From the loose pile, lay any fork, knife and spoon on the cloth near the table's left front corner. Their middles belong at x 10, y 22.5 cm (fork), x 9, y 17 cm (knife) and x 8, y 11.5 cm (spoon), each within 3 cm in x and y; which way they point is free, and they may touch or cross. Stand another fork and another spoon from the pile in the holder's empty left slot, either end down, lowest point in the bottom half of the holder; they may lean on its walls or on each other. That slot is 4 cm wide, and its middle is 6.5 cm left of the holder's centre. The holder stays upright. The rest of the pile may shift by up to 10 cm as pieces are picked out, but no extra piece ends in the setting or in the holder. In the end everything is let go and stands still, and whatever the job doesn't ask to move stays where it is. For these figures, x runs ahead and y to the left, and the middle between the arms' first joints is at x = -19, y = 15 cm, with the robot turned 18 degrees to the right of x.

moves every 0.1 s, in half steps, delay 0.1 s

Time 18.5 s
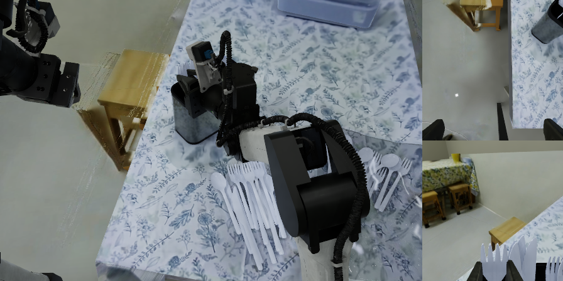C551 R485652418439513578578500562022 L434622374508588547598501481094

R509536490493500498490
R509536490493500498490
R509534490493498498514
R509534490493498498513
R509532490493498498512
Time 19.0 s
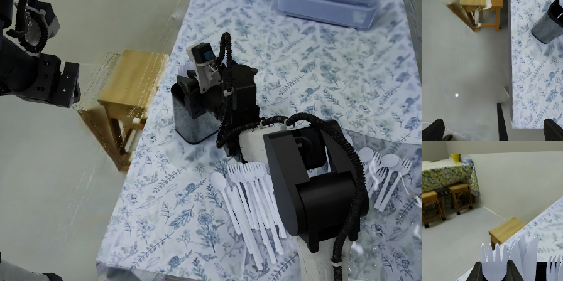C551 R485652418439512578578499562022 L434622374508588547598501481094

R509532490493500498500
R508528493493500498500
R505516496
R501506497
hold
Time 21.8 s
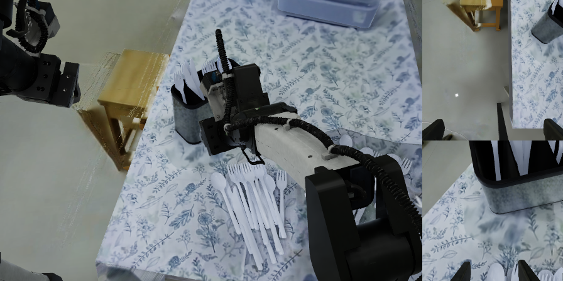C551 R500666387465577554589508546043 L434622374508588547598501481094

R526550434446516466500
R528552429445516464500
R529548431448516465500
R528542433450516464500
R524540447458512470500
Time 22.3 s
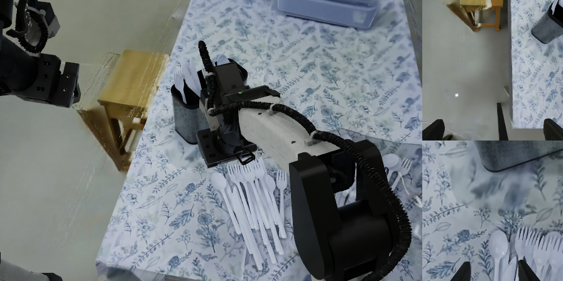C551 R503675379481593531593506537043 L434622374508588547598501481094

R520540459466510474500
R516536471478506478500
R511528483486504484500
R506518492491502486500
R504506494494500489500
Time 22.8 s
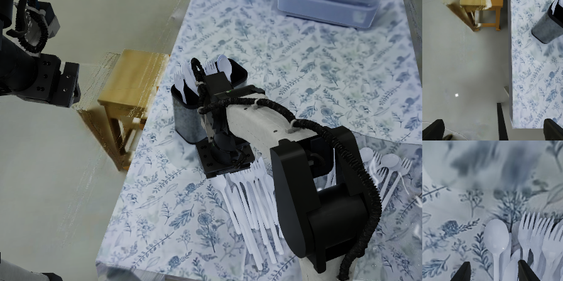C551 R504684375490598517595504531043 L434622374508588547598501481094

R503506497496500489500
R502502499499500490500
R503504501499500490500
R501506504499500490500
R500508506499500490500
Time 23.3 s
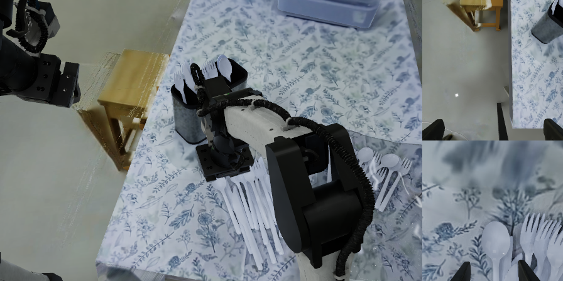C551 R505687375491599515595504531043 L434622374508588547598501481094

R499504504501500491500
R499496504501500491500
R501490504501500491500
R502490499501500491500
R502490499501500491500
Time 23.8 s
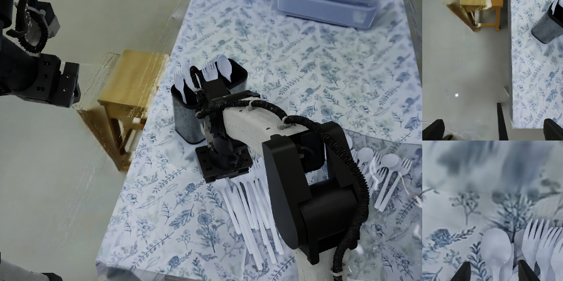C551 R504689376491599514595504531043 L434622374508588547598501481094

R502490499501500491500
R502490499499500492500
R503492497498500494500
R506500492496500495500
R508506487494500496500
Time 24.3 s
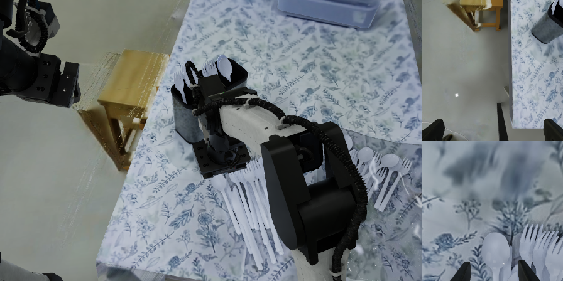C551 R504687378494598517595501531043 L434622374508588547598501481094

R505506490
R501506491
R500504494
hold
hold
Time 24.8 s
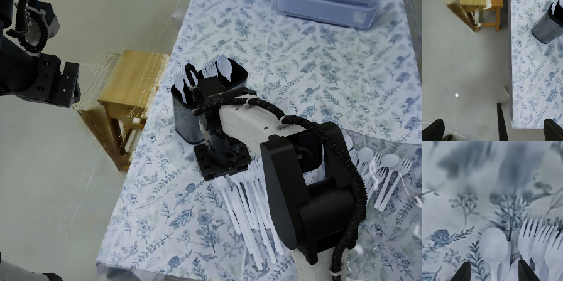C551 R504687377495599515595500531043 L434622374508588547598501481094

hold
R500512500
R498518501
R499524503
R499524503
R499526503
R498524505
R496524508
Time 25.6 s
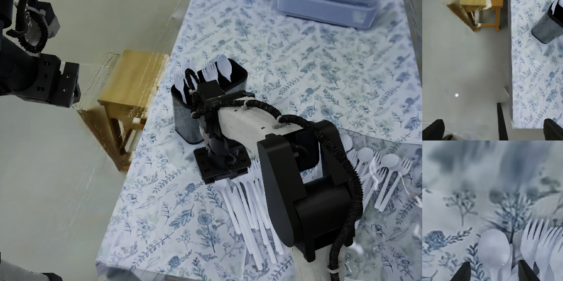C551 R505690376496599513595499531043 L434622374508588547598501481094

R497522510
R497516510
R496512508
R496508508
R498508505
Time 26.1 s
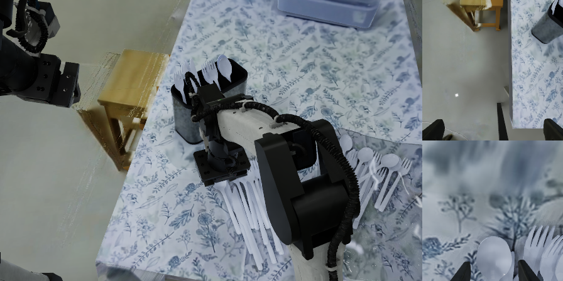C551 R505692376496599513595499531043 L434622374508588547598501481094

R498508505
R498508505
R498506505
R499504504
hold
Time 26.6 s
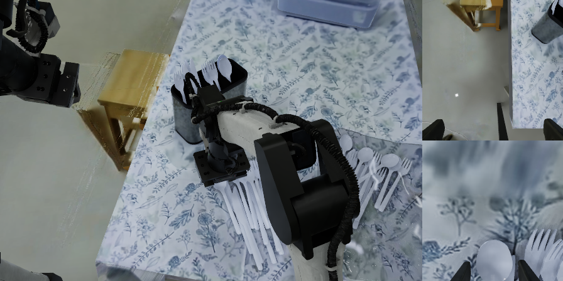C551 R504693377496599514595500531043 L434622374508588547598501481094

hold
hold
hold
R501502497498500501460
R499500498498500501460
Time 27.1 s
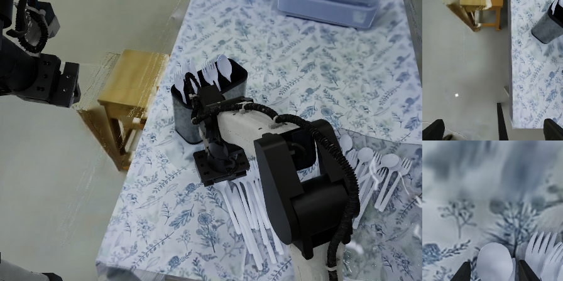C551 R504693377496599515595500531037 L434622374508588547598501481094

R499500498498500501470
R499500498498500501470
R499500498498500501470
R501490497
R500480500
R499464498
R501450496
R501438497
R502432499
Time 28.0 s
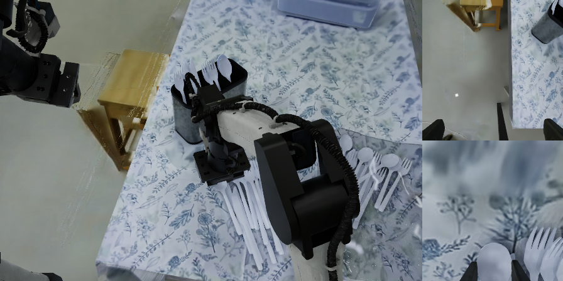C551 R505692376496599513595499531031 L434622374508588547598501481094

R500432500505500502490
R498434501507500502490
R499438503510500503490
R498438507510500503490
R497440510510500505490
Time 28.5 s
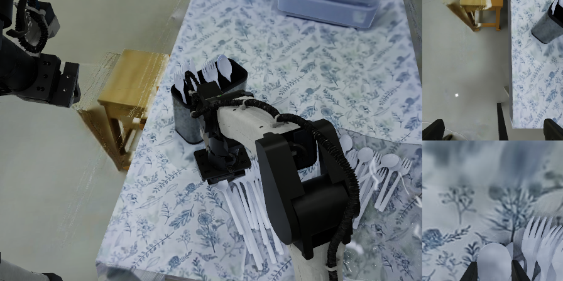C551 R505691375498599510595499531031 L434622374508588547598501481094

R497442510510500505490
R495444510510500505490
R494446508512500504490
R495450510510500503490
R498468507507500502490
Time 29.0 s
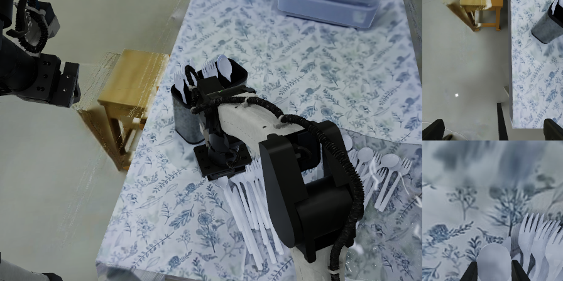C551 R505686375496599513595499531031 L434622374508588547598501481094

R499490503
R502506495
R502508495
R501508496
R501508496
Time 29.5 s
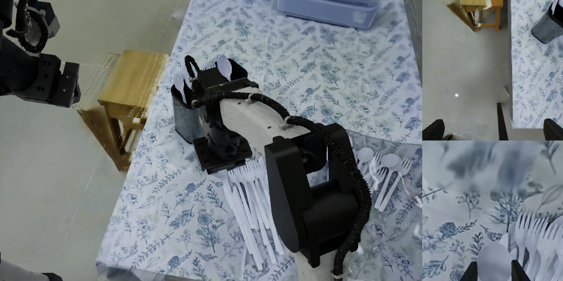C551 R504682376495599516595500531031 L434622374508588547598501481094

R501508497
R501508496
R501508496
R501508497
R501508497
R501506497
R501506497
R500504500
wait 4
R497496503503500503490
R497490503506498504490
R496476506513496508490
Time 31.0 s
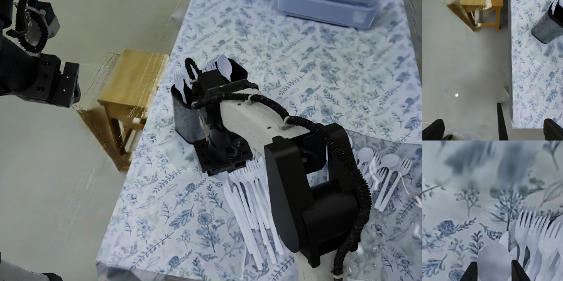C551 R505683376496599515595500531031 L434622374508588547598501481094

R492458509523494511490
R487426517536492519490
R481404525546490524490
R476394529552486529490
R473396533555484530490
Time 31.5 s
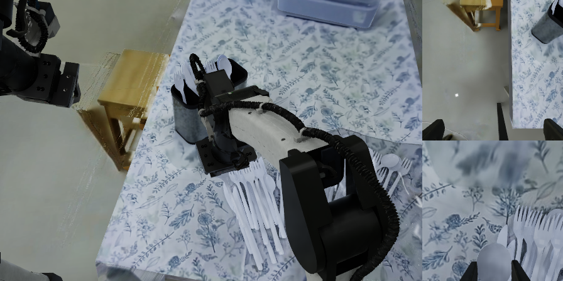C551 R505676374490596526594501533031 L434622374508588547598501481094

R471398533555484530490
R472398535555484530490
R473392539555486532490
R475388538557486531490
R478384539560486532490
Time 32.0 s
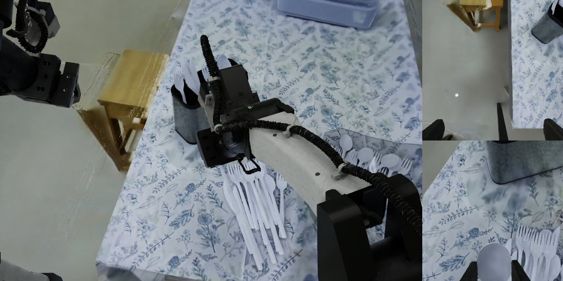C551 R501662376474583549591505541031 L434622374508588547598501481094

R477380538562484532490
R477376538562484532490
R476372536564484531490
R476368534564484533490
R477366531564484533490
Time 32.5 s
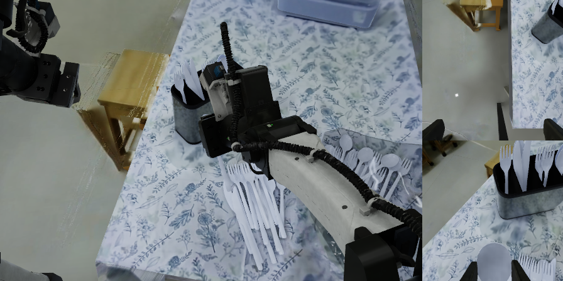C551 R499648379459562567588507548031 L434622374508588547598501481094

R478360529566484532490
R479356526568484532490
R482352521568484532490
R483350519568484532490
R478362539564486531490
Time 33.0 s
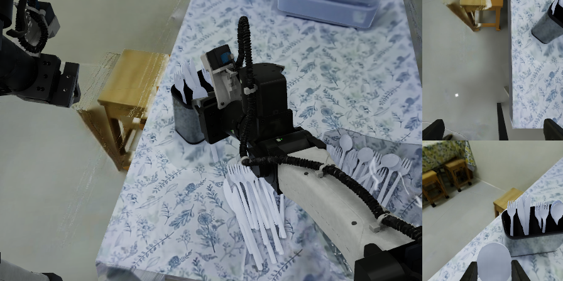C551 R495633383446534577583506556031 L434622374508588547598501481094

R473374558558488529490
R476402553546490522490
R477428567535494515490
R477430575530496513490
R478430577527496512490
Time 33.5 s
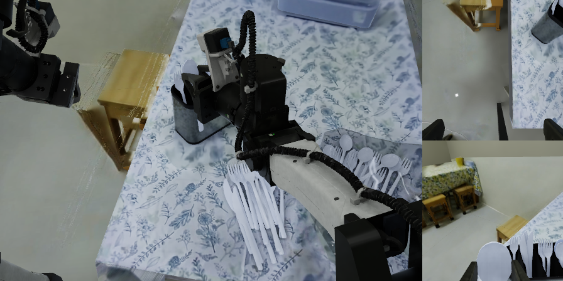C551 R490625392440515578580504560031 L434622374508588547598501481094

R477444582522496509490
R480454577520498508490
R482456572520498508490
R485462562519498506490
R487464555517498507490
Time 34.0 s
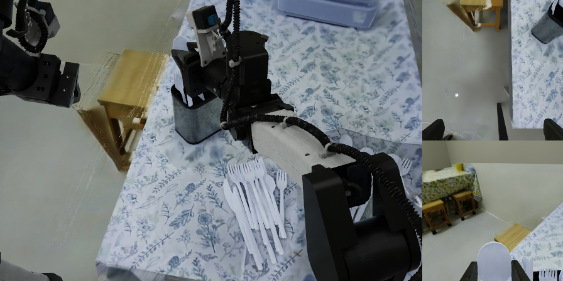C551 R486625405439512578579503561031 L434622374508588547598501481094

R490462550517498507490
R494460538517498507490
R497462533517498507490
R497464528517498507490
R496464531517498507490
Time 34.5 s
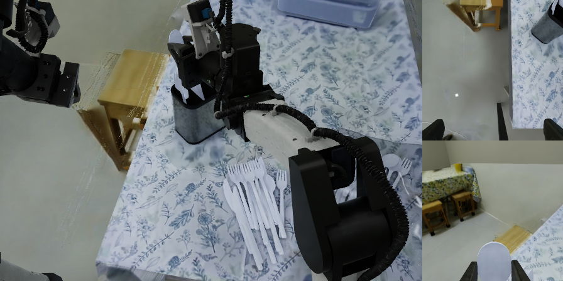C551 R483626412439511579579503561031 L434622374508588547598501481094

R495466529517498507490
R495464529517498507490
R497464528517498507490
R498462526517498507490
R499460522517498507490
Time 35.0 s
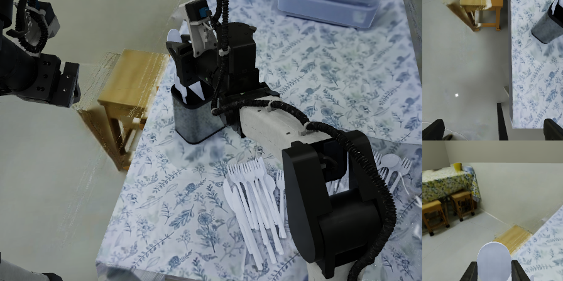C551 R482628415439511578579503561031 L434622374508588547598501481094

R501458516517498507490
R501456515517498507490
R501456515517498507490
R501456515517498507490
R502462512515498506490
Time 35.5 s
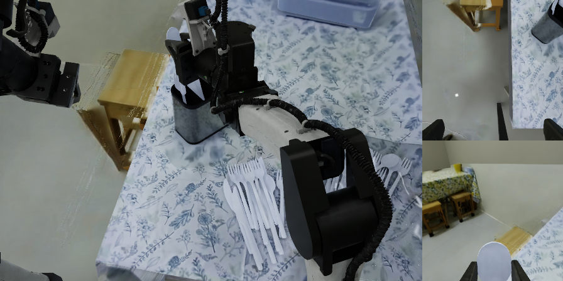C551 R482627417439510578579502561031 L434622374508588547598501481094

R504474507512500504490
R503486503507500502490
R500496500
hold
R498506501
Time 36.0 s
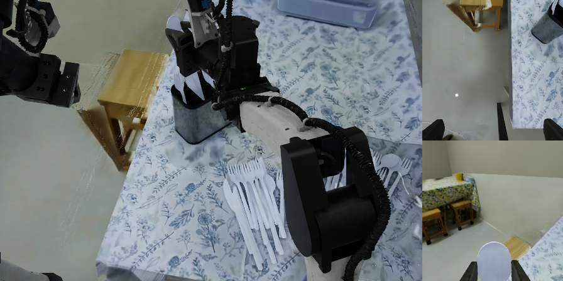C551 R482622418438503579579500562031 L434622374508588547598501481094

R500506500
R500504500
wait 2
R501524497
R505544496
R508572493
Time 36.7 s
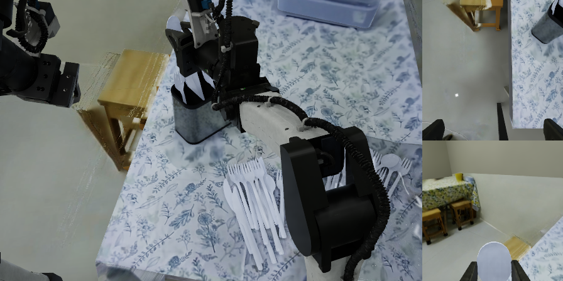C551 R482623418438503579579500562031 L434622374508588547598501481094

R511602490
R515614488
R515606488
R512566492
R511546490
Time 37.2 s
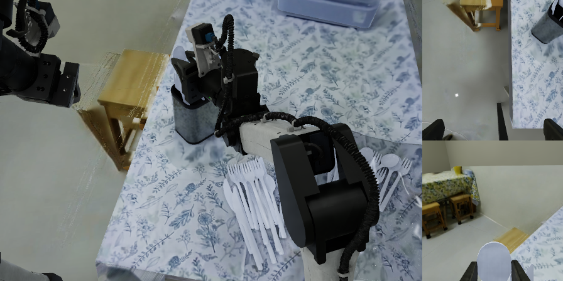C551 R484639417439506579579501561031 L434622374508588547598501481094

R510540486505500502490
R508534487
R510546486
R510546486
R512544485
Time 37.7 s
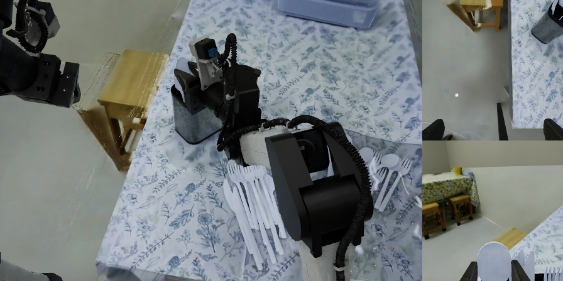C551 R485646416439503579579500561031 L434622374508588547598501481094

R510542486
R510538486
R508536487
R508538487
R508538487
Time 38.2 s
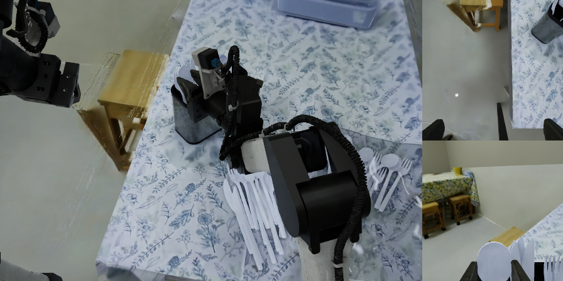C551 R486650415439502579579500561031 L434622374508588547598501481094

R506536487
R507532489
R505528490
R505528490
R506528492
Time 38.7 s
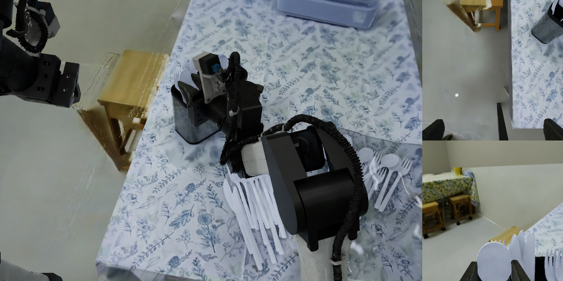C551 R487652414439502579579500561031 L434622374508588547598501481094

R506528492
R505528490496500499514
R505526490496500499513
R505526490496500499512
R504520494
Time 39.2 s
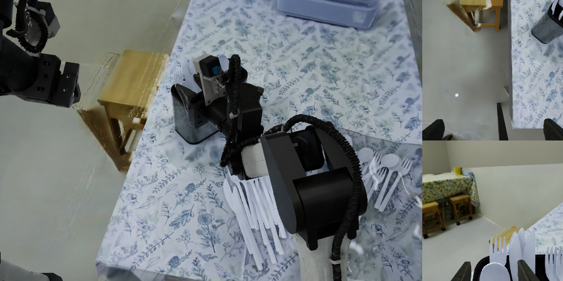C551 R487654414439502579579500561043 L434622374508588547598501481094

R503512497
R501504497
hold
hold
hold
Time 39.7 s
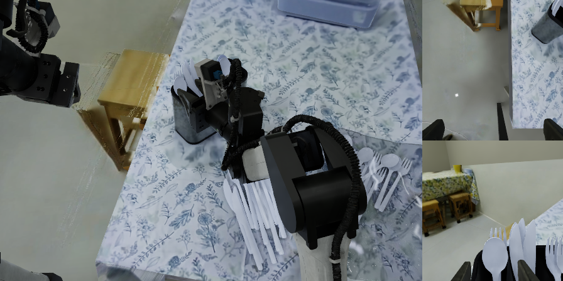C551 R487656413439503579579500561043 L434622374508588547598501481094

hold
R510486486
R521472474
R536446452497500499500
R550418436
R550418424490502495500
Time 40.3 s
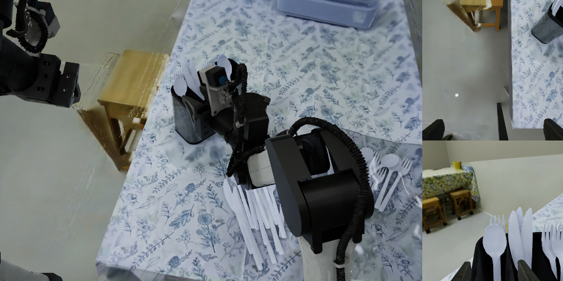C551 R491657409439506579579502561043 L434622374508588547598501481094

R543436417482504489500
R523474439479502488500
R518516441466504482480
R522544440458506476480
R527554425450510473486
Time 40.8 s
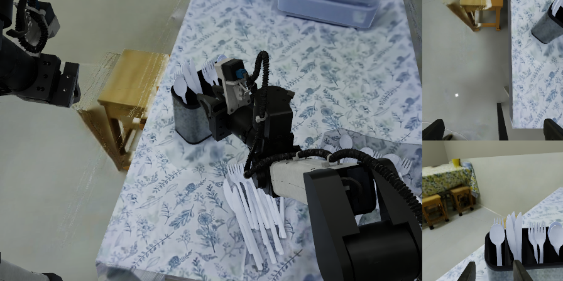C551 R498646396440514579580504560029 L434622374508588547598501481094

R531544419450512471500
R533544419449514469500
R535552416447514468500
R533558411446514466500
R532552409446512466500
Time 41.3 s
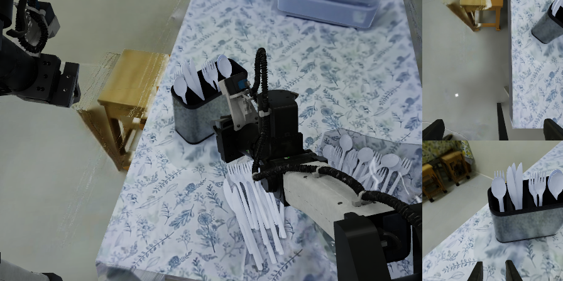C551 R503654383448544573584511553021 L434622374508588547598501481094

R534542408450512466500
R535530412452512466500
R535522412455512467500
R537518411455512467500
R538518409453512468500
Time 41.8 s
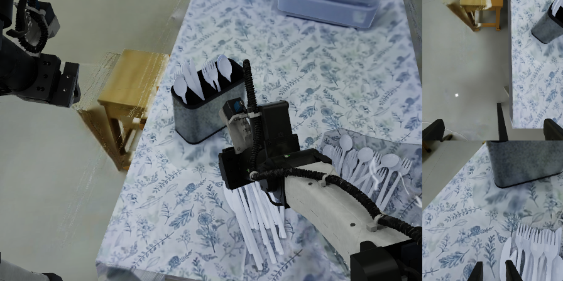C551 R508664368462573557589512544021 L434622374508588547598501481094

R540518406451512468500
R541516403451512468500
R542518401451512468500
R543522398450512466500
R543524398448512465500
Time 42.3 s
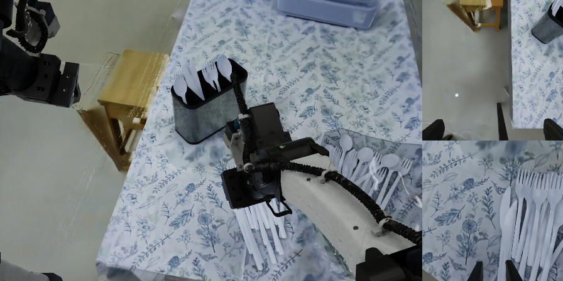C551 R513670354476590535593510536021 L434622374508588547598501481094

R543526398448512465500
R545526398446512466500
R545530402453510468500
R540530414463506473500
R535528424471504476500
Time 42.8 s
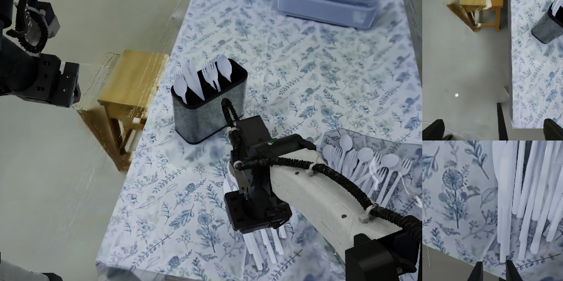C551 R517677341490599511596507527021 L434622374508588547598501481094

R535530429473502477500
R532520438478500480500
R529518448483498482500
R526518453486498484500
R525516455488498485500
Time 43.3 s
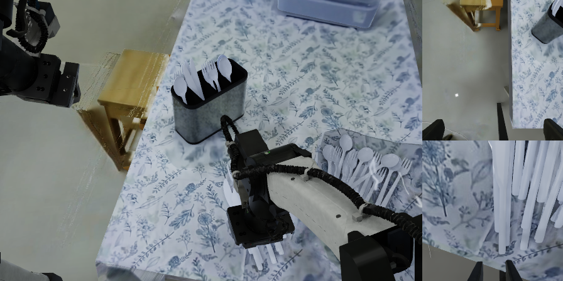C551 R519682335494600504597505524021 L434622374508588547598501481094

R522512465492498488500
R519510470494496489500
R518510473496496489500
R518510473496496489500
R517504475496496489500
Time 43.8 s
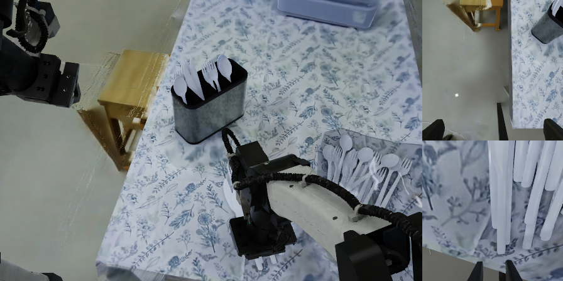C551 R521687331496600500597504524021 L434622374508588547598501481094

R516496480496496489500
R515492482497496491500
R514492480496496489500
R516492480496496489500
R516492478496496489500
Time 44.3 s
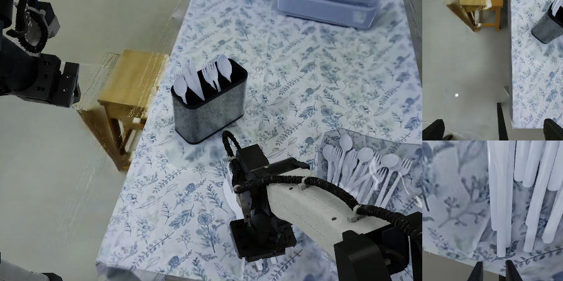C551 R521688331496600501597504524021 L434622374508588547598501481094

R516492478495498491500
R514492478495498491500
R512494481494498494500
R507498485494500496500
R503500490
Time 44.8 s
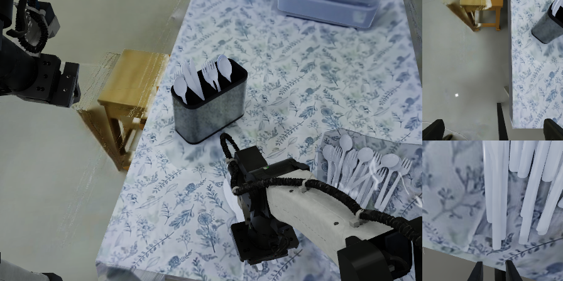C551 R522687329500600500597500525021 L434622374508588547598501481094

hold
hold
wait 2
R501510502
R501520502
R501522502
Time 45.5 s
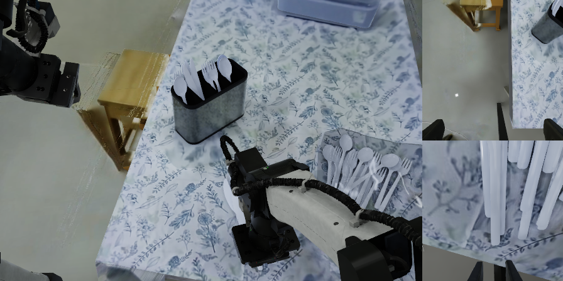C551 R523687328501600497597499525021 L434622374508588547598501481094

R499524509
R497522516505500502500
R497526516505500502500
R497522516
R497524516
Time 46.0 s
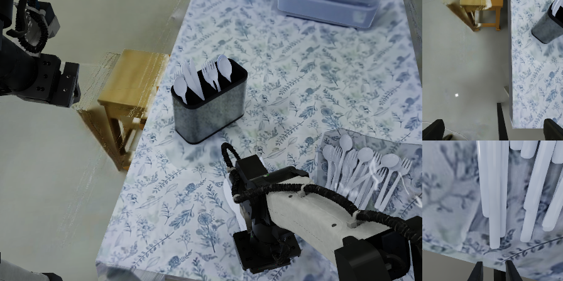C551 R524690326501600497597499525021 L434622374508588547598501481094

R497526516
R496530514
R498524513
R496518514
R496512514
